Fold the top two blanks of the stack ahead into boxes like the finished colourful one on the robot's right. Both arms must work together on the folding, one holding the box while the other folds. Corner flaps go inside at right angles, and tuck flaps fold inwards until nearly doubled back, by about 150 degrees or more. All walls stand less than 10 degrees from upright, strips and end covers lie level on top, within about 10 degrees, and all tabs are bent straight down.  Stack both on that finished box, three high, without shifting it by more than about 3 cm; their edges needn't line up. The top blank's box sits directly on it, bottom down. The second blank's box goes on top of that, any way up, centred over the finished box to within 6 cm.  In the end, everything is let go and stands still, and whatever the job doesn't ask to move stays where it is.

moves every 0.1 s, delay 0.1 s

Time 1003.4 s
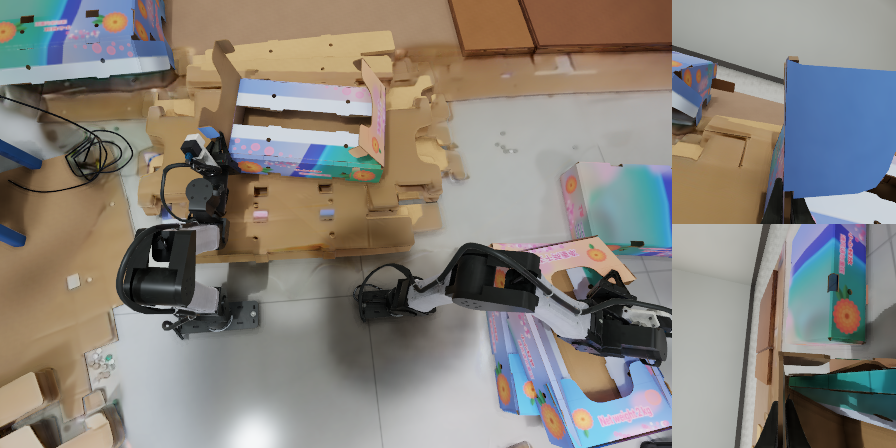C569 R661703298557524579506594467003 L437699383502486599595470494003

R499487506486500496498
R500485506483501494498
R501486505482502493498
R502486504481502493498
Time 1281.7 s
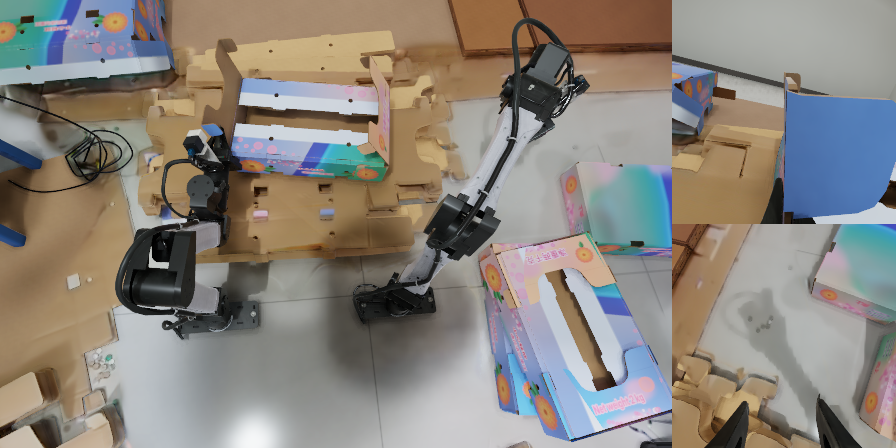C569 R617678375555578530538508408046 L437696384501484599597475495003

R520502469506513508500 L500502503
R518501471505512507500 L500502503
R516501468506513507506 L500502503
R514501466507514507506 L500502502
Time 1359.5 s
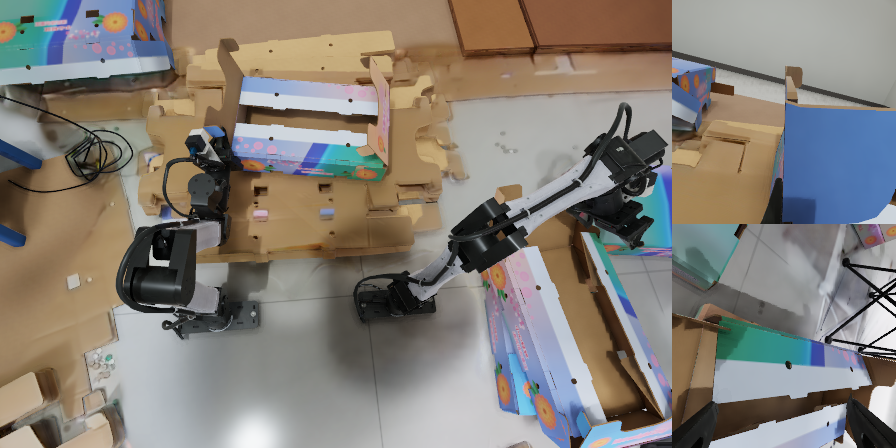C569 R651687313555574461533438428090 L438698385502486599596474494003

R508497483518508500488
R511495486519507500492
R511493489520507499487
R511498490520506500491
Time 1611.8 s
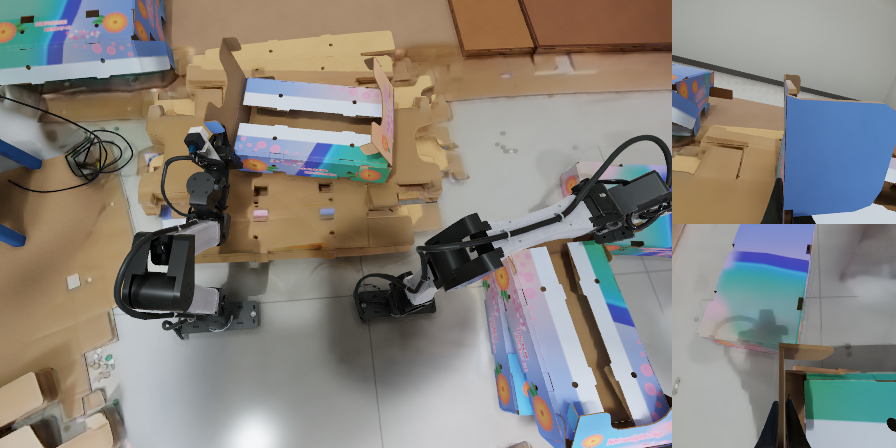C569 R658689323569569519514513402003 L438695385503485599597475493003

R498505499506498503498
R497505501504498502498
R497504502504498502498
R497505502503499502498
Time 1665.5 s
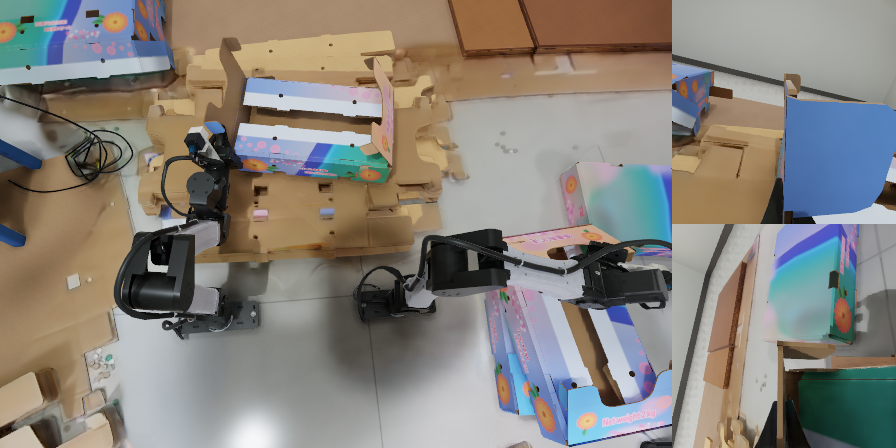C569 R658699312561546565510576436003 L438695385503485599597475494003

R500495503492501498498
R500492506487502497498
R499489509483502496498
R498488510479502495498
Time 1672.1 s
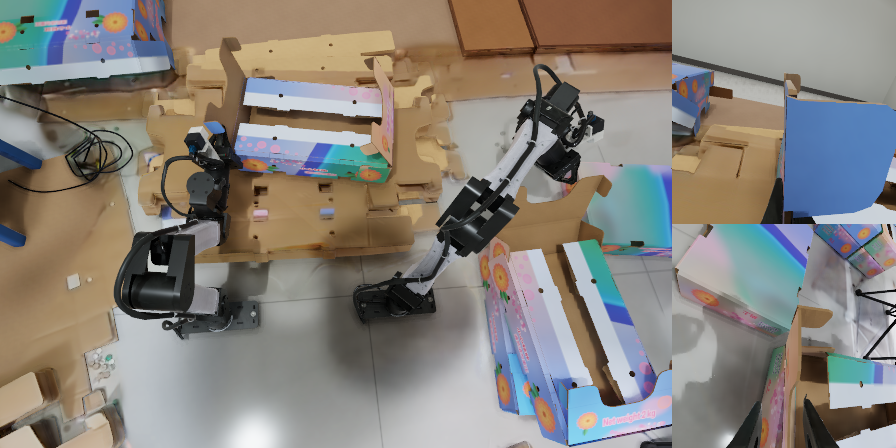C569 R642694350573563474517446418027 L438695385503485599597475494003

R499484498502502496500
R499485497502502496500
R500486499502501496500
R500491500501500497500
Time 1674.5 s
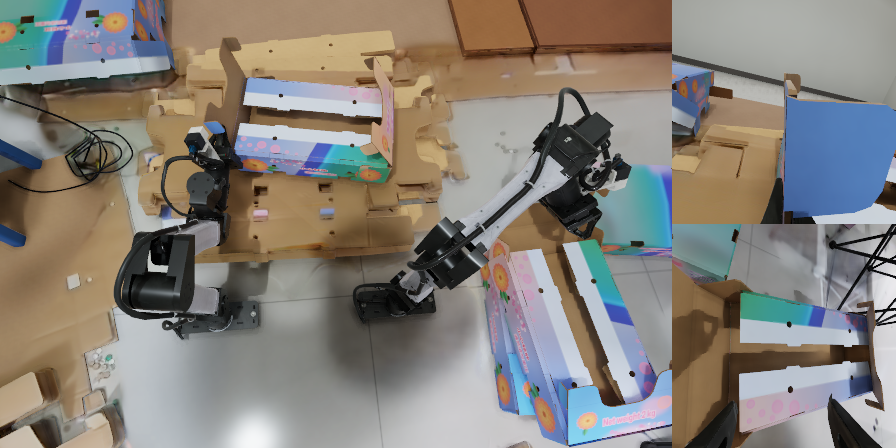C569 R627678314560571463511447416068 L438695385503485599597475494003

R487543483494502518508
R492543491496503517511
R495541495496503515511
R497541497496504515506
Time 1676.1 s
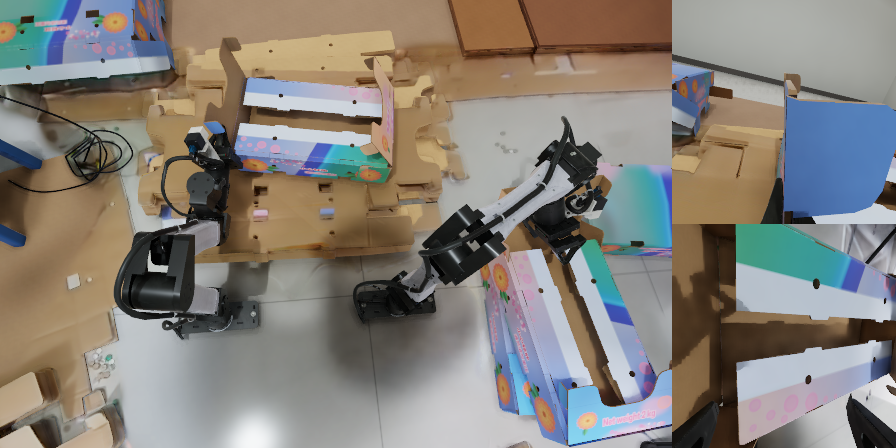C569 R625699309540579453517444419091 L438695385503485599597475494003

R498520497498502507500
R498519498498502507500
R499516499498502506500
R499511500499501504500
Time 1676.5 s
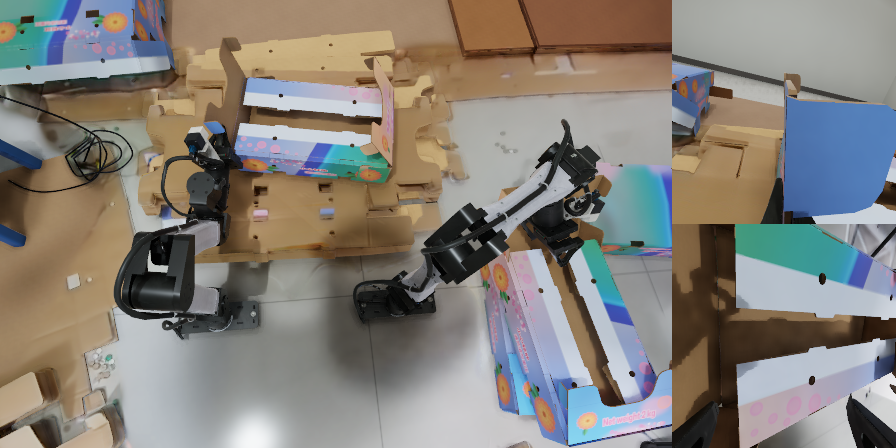C569 R625702309536580452518443419091 L438695385503485599597475494003

R499505499
R499501499
hold
hold
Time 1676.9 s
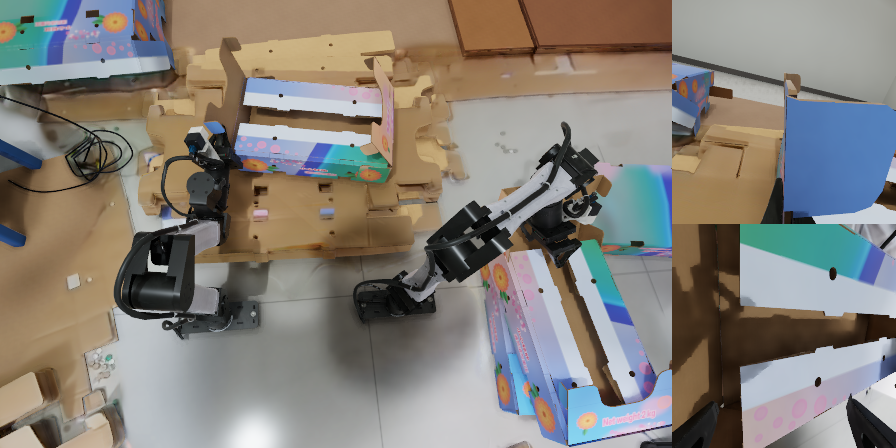C569 R625704309534581451518444419091 L438695385503485599597475494003

hold
R502505496
R504510492
R506513489
R506512489
R505511489
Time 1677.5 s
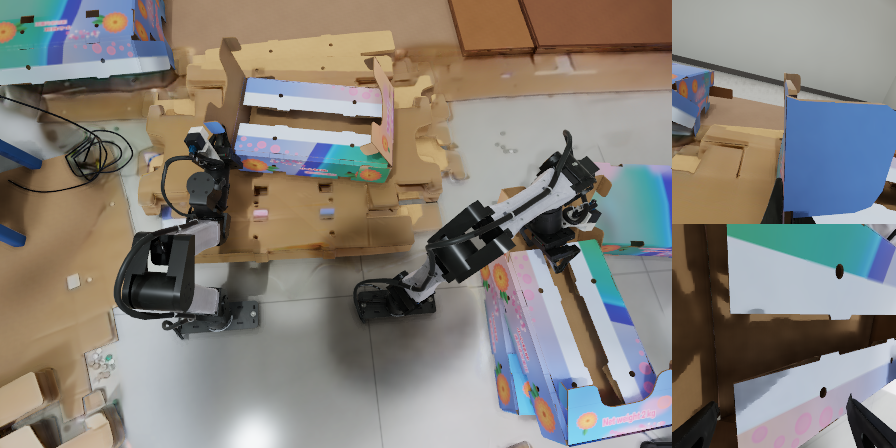C569 R626708306533581450516444419091 L438695385503485599597475494003

R505510489500497500500
R504508488500497500500
R504505489500497500500
R502500493501497499500
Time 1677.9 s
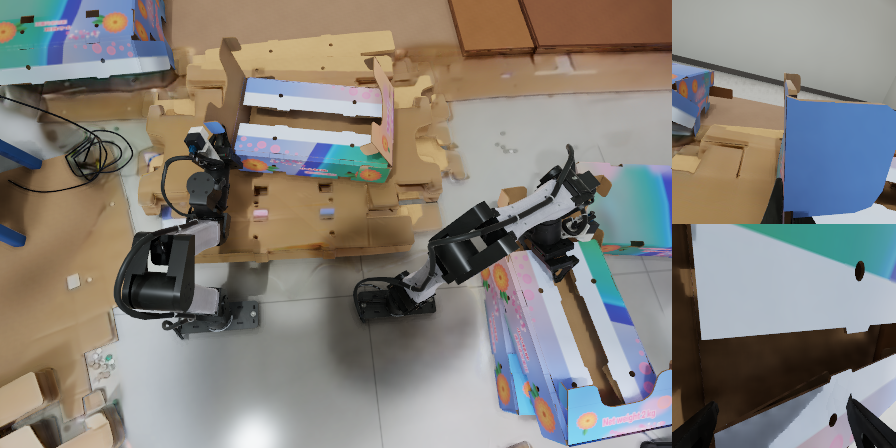C569 R629715303531581450517443419091 L438695385503485599597475494003

R502494494501497498500
R501490494501497498500
R500488495502499497500
R499487498502500496500
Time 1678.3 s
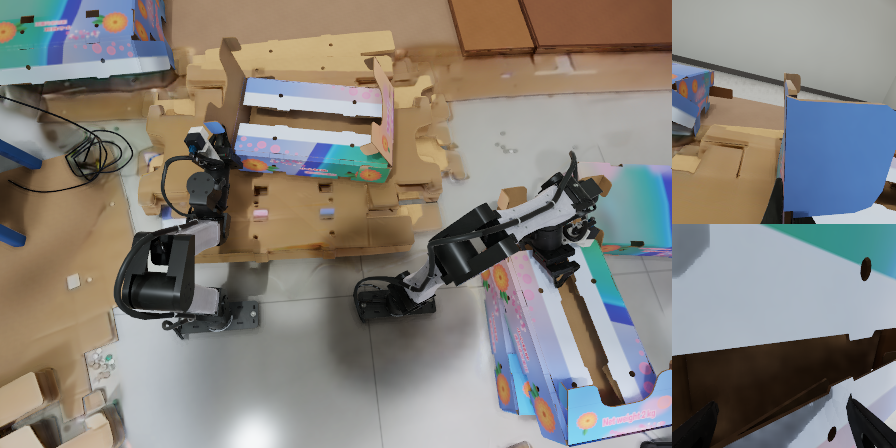C569 R629716300531581450518443420091 L438695385503485599597475494003

R499487500503501495500
R498486500503502495500
R498485500503503494500
R498484500503504494500
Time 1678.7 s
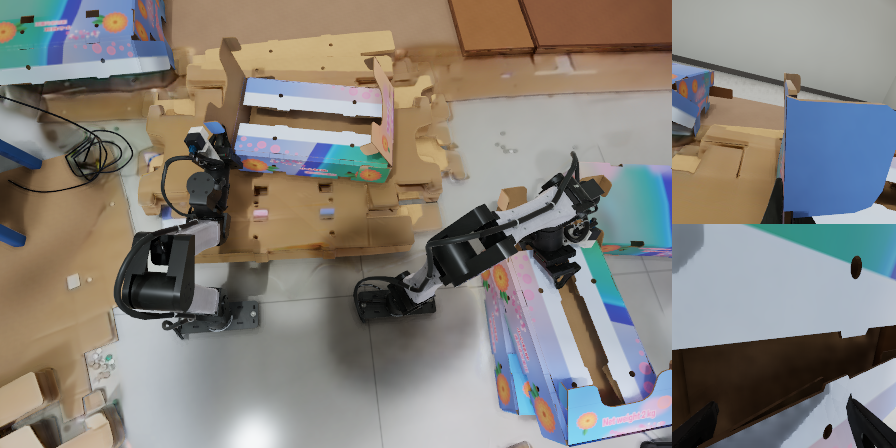C569 R629715300531581450517444419091 L438695385503485599597475494003

R498483500504504494500
R499481501504504493500
R501481502504503493500
R502482502503502493500
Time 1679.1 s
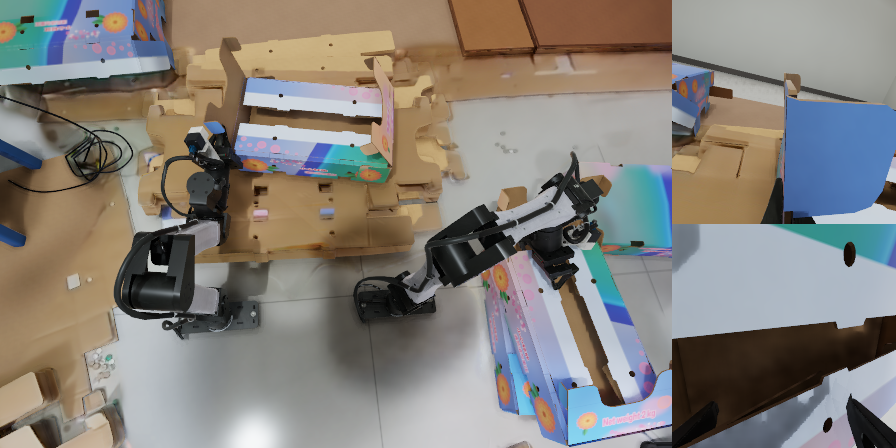C569 R628715299530581450513444418091 L438695385503485599597475494003

R502483502503501494500
R502484502503500494500
R502483502503500494500
R501484502502500495500
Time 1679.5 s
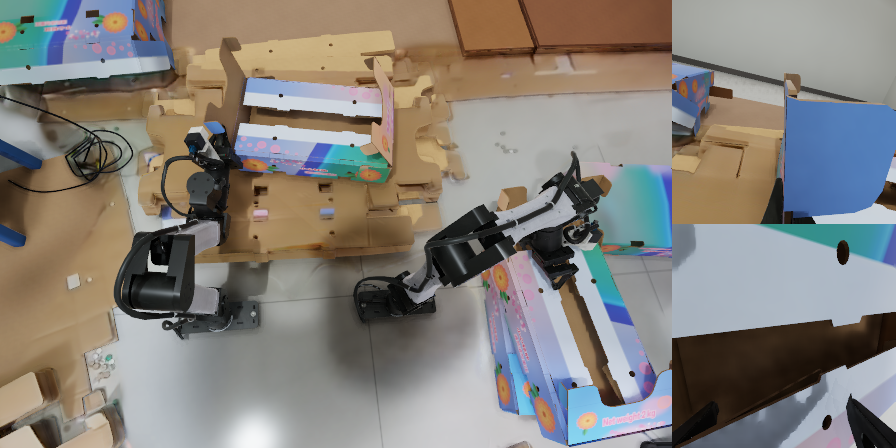C569 R628714299530581450511445417091 L438695385503485599597475494003

R502486502502500496500
R502492501501500497500
R501497501
hold
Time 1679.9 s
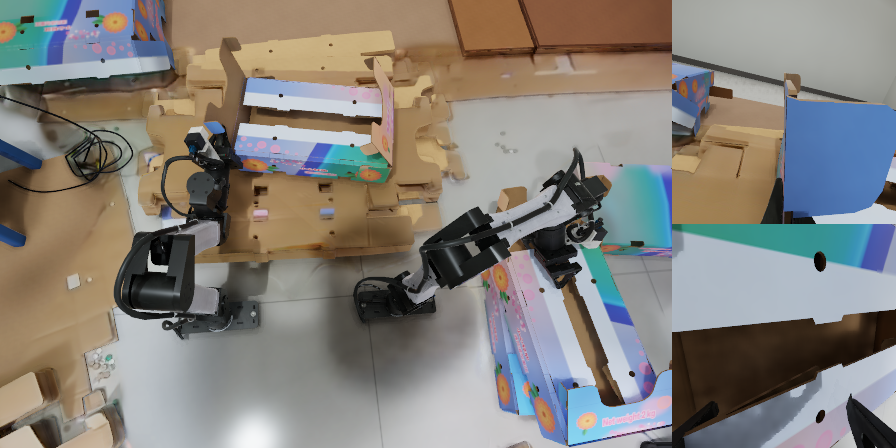C569 R628711299533581451509446416091 L439695385503485599597475494003

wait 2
R501500500
R501500501
R501501502
R501501503
R500502504
R501503504
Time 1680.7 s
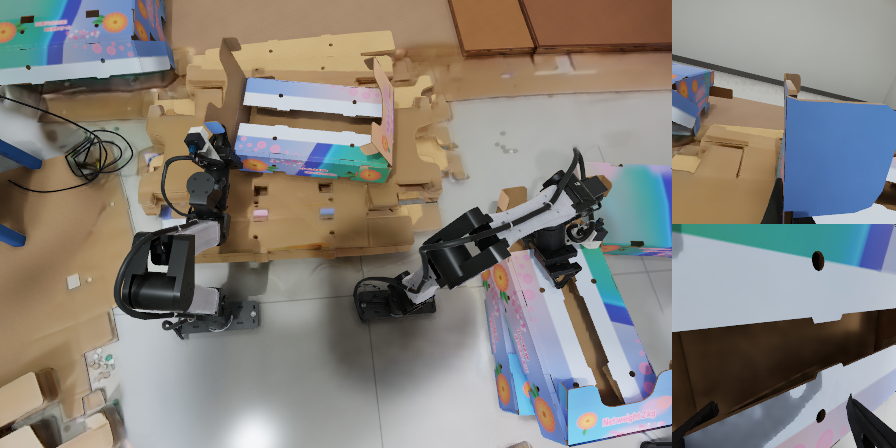C569 R628711300533581451508446416091 L439695385503485599597475494003

R498497507
R496492509
R495488511
R495489511
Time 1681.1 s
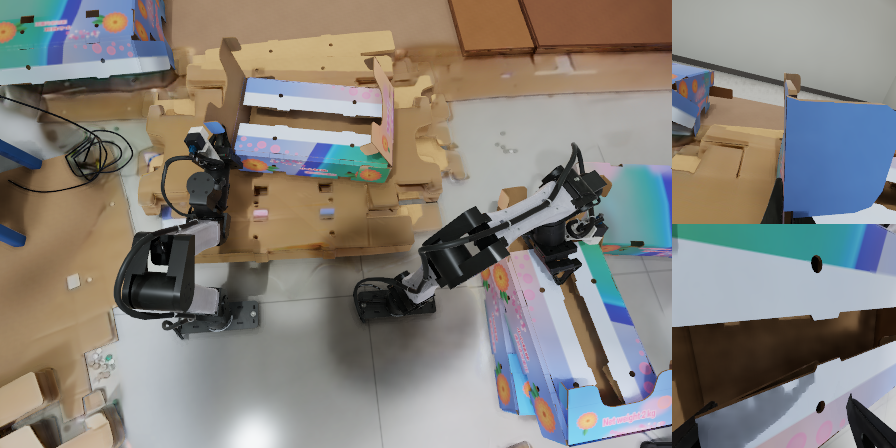C569 R627708302534581452507447416091 L439695385503485599597475494003

R494490511
R494491511
R495492511
R496492511
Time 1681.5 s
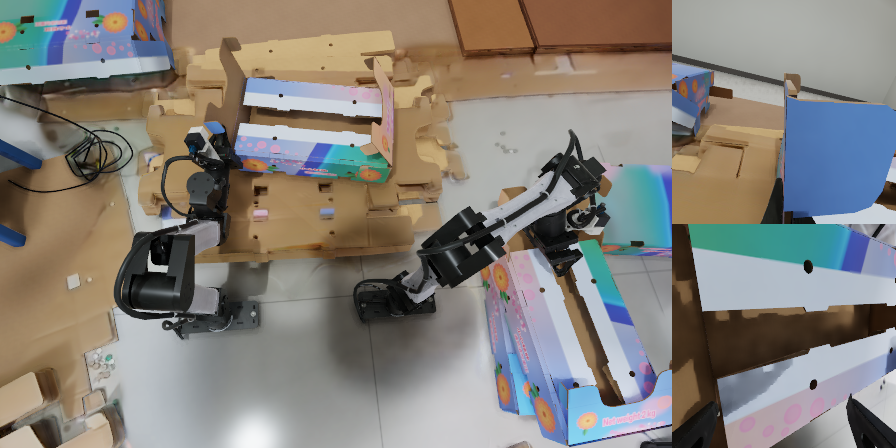C569 R625702305535581453507447415091 L439695385503485599597475494003

R498489508499497500494
R501486504500495498494
R501472501501491495482
R499456500501488491484
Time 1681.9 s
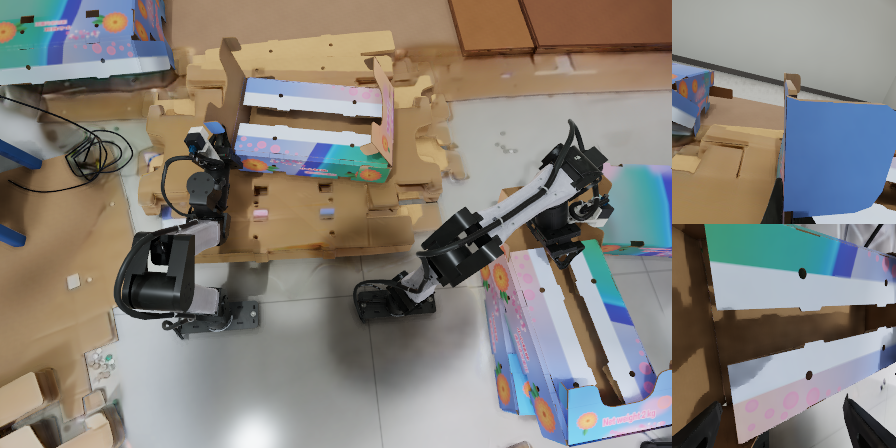C569 R624697307538581455507449414082 L439695385503485599597475494003

R504450508501488487477
R509454517500489486484
R514474529498491491484
R518490536497492494491
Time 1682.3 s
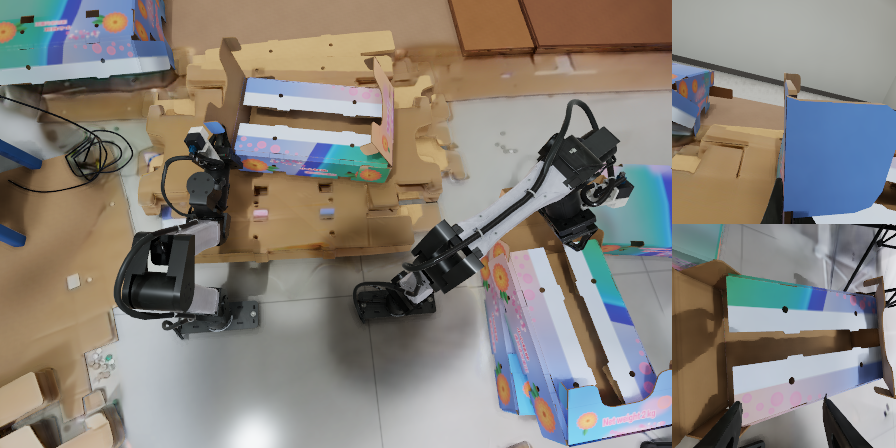C569 R626679310556574464506453412053 L439695385503485599597475494003

R518503535496494498500
R518510537496495499493
R518510540498495498493
R516510537498496497500
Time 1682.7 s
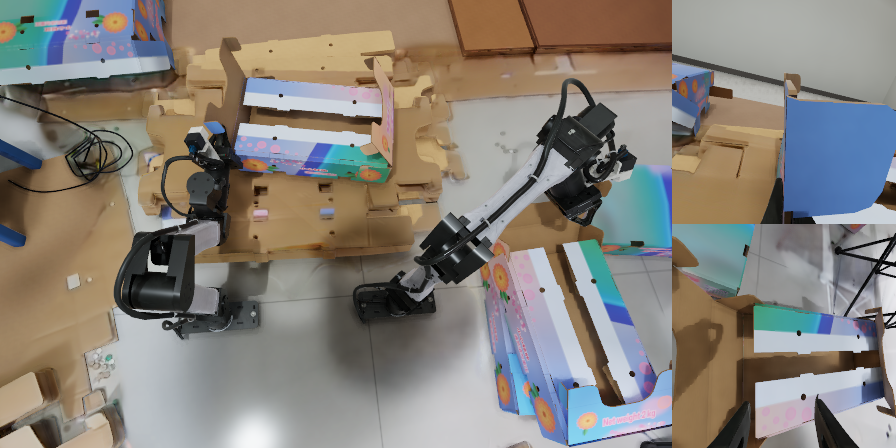C569 R630676321563571468510452413042 L439695385503485599597475494003

R514515538498496497494
R514518540497495497494
R513518537496495498500
R513521533496496498500
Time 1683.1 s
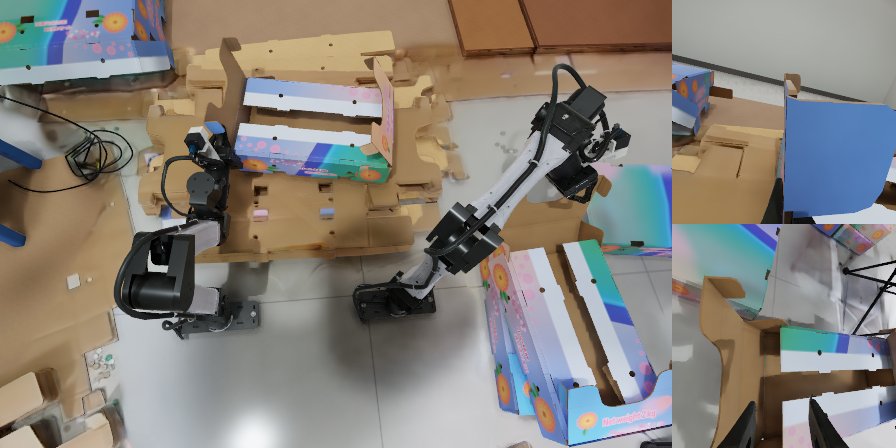C569 R634678334569567473513452413035 L439695385503485599597475494003

R513521529497497498500
R511521525497497498500
R509524521496498500500
R507526517495498501500
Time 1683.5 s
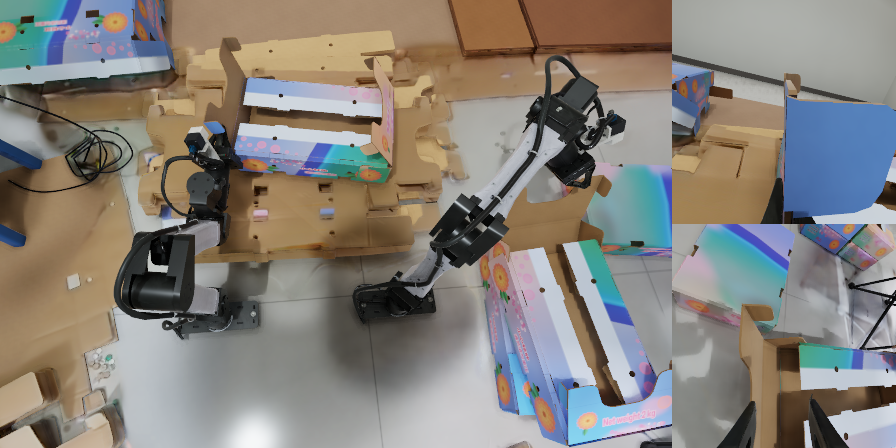C569 R638679342574563477512454412035 L439695385503485599597475494003

R506528515494498502500
R505528513493498503500
R504527512493498503500
R504528511493498503500
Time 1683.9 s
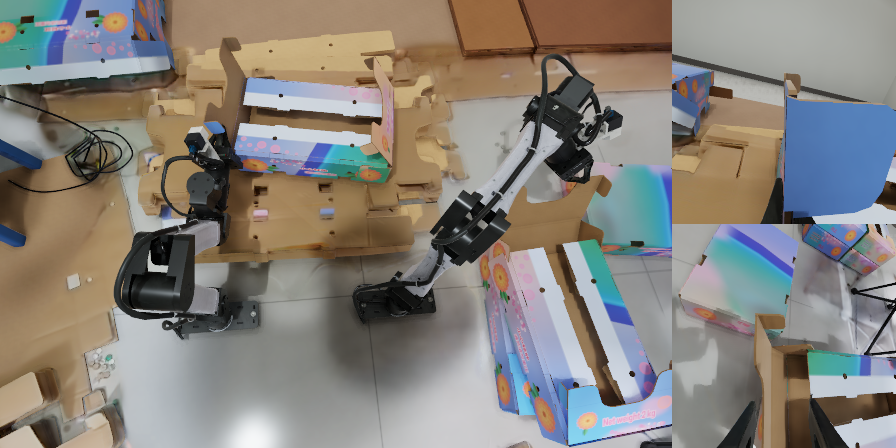C569 R639681346576562479512455412035 L439695385503485599597475494003

R504528511493498503500
R504528511492499503500
R503526509492499503500
R503524508493499503500
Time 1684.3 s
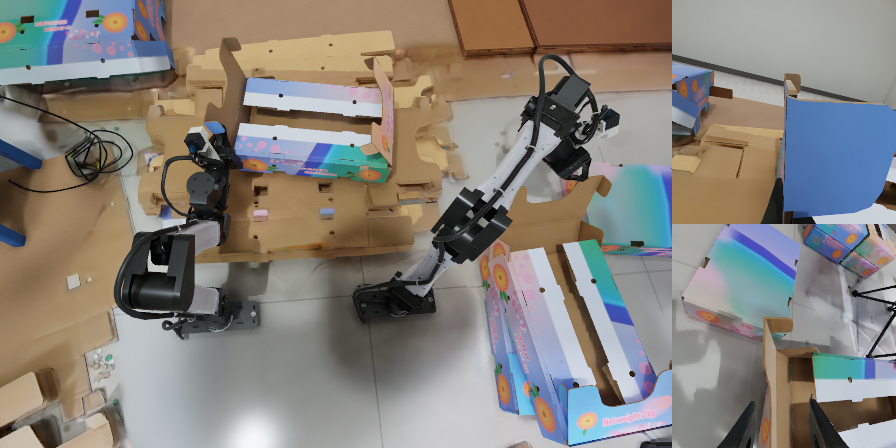C569 R640683348577561479512454412035 L439695385503485599597475494003

R502521505494499503500
R502521504494499504500
R501521504494499504500
R501521505494499504500
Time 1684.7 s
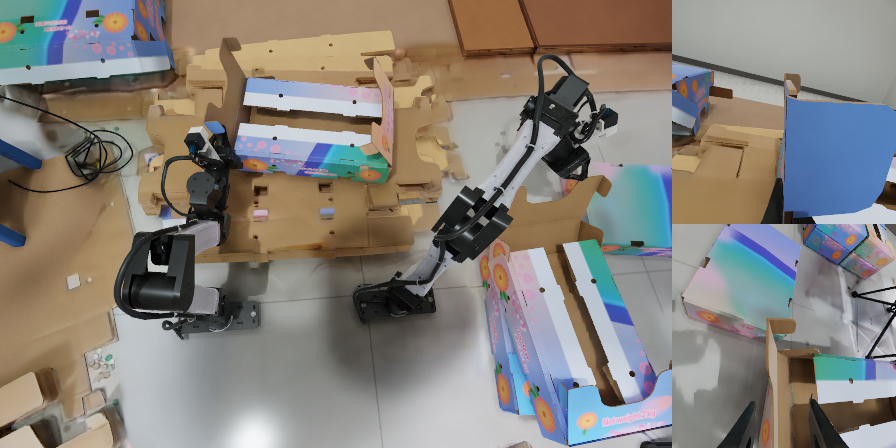C569 R640684348577560478511453412035 L439695385503485599597475494003

R501519504495499503500
R500512503496499502500
R500504501
hold
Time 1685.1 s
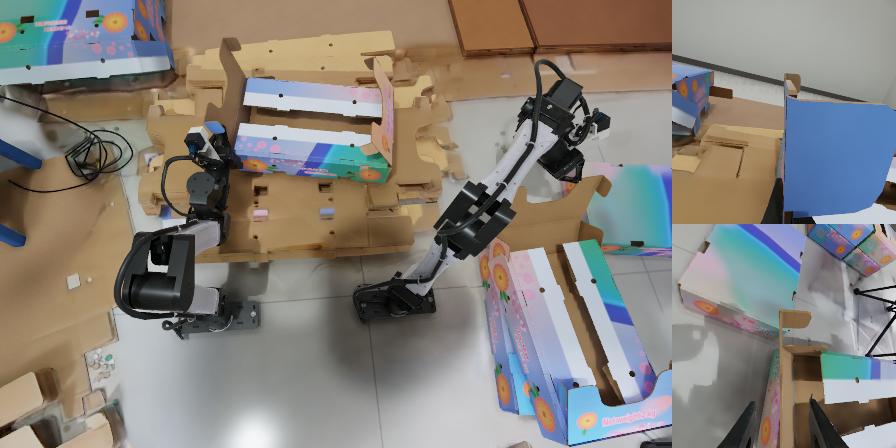C569 R641689350575562476513450414035 L439695385503485599597475494003

hold
hold
R506504499
R512509498
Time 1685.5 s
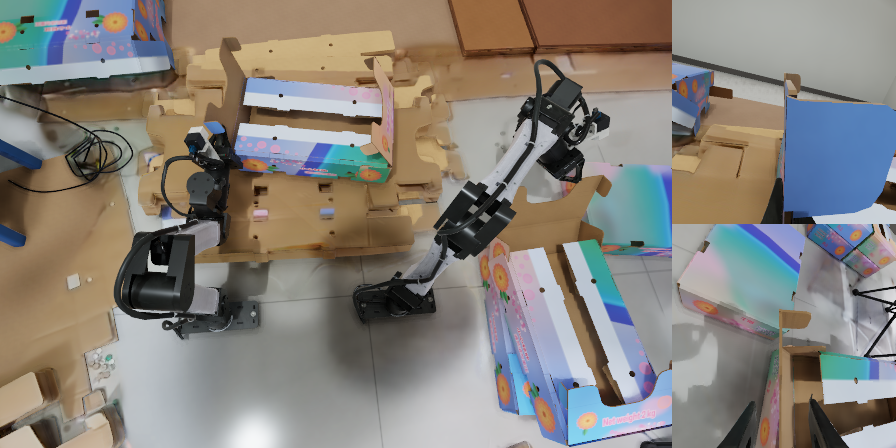C569 R641689350575561476513450415035 L439695385503485599597475494003

R517515495
R519519493
R520520491498500503495
R519519493499499503495
